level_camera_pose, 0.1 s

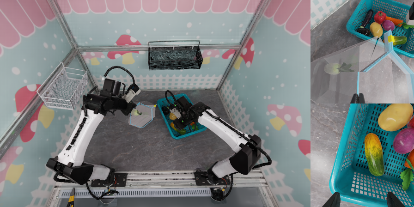R 150 696 404, -13 95 28, 81 -6 59, 58. L -114 546 432, 49 72 49, 68 3 -73, 1. Camera 876, 0 77 63, 100 0 0
R538674351487595528581494559058 L471637358549572549568503427001

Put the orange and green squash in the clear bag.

R544679355490599494565511575058 L471637358549572549568503427000
